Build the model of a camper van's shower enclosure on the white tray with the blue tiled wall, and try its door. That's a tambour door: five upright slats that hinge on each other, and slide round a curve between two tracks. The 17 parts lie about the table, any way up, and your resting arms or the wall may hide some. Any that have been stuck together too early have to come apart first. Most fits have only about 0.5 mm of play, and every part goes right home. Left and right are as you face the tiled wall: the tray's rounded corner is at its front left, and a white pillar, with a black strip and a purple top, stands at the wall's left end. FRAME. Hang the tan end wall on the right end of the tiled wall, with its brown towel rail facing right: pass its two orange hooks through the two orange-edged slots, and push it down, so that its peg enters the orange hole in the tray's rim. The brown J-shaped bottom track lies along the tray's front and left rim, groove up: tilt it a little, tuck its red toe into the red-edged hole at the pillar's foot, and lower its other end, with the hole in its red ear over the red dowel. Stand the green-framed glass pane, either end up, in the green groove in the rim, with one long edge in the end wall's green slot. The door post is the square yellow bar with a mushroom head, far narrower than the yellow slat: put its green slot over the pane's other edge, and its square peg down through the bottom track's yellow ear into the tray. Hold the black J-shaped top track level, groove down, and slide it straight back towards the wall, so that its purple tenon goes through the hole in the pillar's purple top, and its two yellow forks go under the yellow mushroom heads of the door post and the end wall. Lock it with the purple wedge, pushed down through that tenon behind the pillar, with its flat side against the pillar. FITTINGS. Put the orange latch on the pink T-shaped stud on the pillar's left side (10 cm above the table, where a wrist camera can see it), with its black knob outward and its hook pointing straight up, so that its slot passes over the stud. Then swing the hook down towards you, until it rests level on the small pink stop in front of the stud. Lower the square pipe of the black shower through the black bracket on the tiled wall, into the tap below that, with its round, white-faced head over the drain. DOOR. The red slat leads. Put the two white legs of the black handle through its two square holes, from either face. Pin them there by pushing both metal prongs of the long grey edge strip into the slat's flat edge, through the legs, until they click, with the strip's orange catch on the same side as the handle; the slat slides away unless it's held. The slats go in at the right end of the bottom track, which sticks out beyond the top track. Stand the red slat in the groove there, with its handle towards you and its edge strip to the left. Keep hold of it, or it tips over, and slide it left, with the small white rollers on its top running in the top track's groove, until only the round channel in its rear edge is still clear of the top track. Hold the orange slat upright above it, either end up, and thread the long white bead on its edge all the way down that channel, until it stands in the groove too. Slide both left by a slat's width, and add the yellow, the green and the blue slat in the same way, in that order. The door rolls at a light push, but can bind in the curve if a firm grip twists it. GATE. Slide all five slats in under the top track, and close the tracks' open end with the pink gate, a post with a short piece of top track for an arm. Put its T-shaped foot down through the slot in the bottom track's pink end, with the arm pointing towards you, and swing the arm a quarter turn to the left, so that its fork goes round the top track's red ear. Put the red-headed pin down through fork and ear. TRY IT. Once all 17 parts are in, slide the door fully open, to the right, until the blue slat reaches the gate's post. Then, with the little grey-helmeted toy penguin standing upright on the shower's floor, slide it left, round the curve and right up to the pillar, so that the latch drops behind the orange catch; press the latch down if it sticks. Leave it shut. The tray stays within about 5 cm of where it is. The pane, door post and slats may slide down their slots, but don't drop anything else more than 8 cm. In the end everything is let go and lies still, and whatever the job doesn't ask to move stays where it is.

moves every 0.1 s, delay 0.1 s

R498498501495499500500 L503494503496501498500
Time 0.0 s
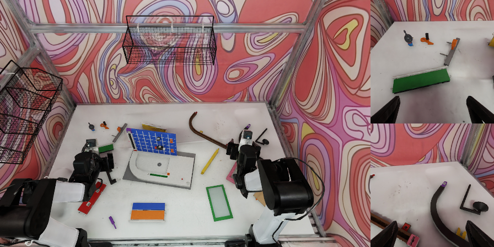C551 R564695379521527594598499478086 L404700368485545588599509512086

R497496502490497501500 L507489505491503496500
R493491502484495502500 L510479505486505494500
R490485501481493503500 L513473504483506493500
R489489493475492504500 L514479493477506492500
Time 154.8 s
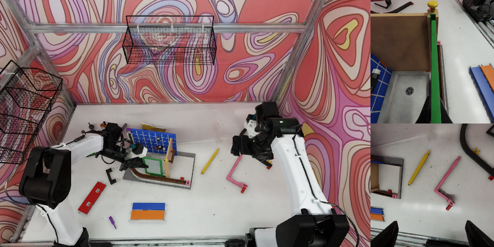C551 R553661347485594532599517496085 L460692350583554489484504401004

L500497501
L500498501
L500498501
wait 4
L505498497
L510497495
L510497494
L508500493499501499497
L505504490
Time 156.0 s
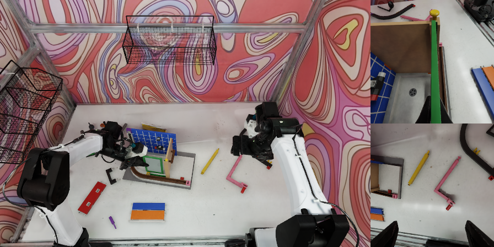C551 R553661347485594532599517496085 L461690350584554491485507401004

L503505489496500499497
L504503490496500499497
L504500493497500499497
L505499497
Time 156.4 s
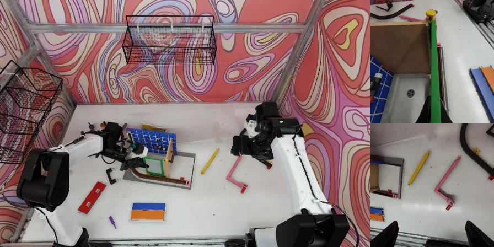C551 R553661347485594532599517496085 L461690349584554490485506401004

L506500499
L506503498
L506505498
L506506496
L506507493
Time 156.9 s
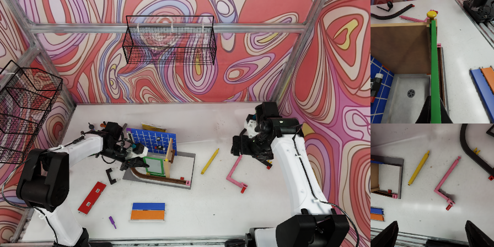C551 R553661347485594532599517496085 L461690350584554491485507401004

L505505490497501499497
L505503488496501499497
L505499491497501498497
L505497493497500498497
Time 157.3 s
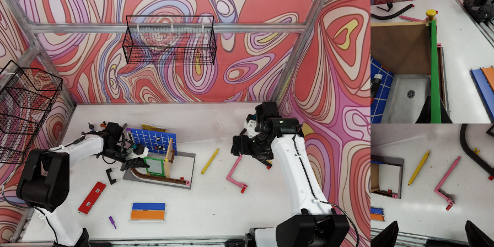C551 R553661347485594532599517496085 L461690349584554491485507401004

L507500494497500498497
L508503496496500498497
L508504497497501498497
L508506499497501497497
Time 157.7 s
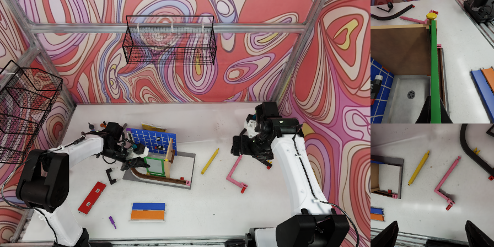C551 R553661347485594532599517496085 L462690349584554491485507401004

L507508500496500495497
L507508500496500495497
L507508499496500495497
L507508497495501496497
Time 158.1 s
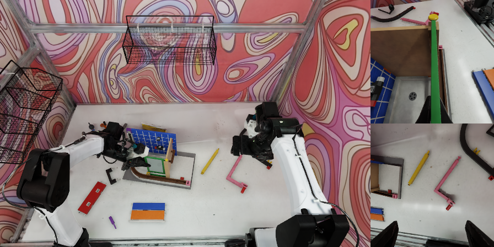C551 R553661347485594532599517496085 L462690350584553491485508401004

L507508497496501497497
L507508497496501497497
L506508497496500497497
L505507498496500498497
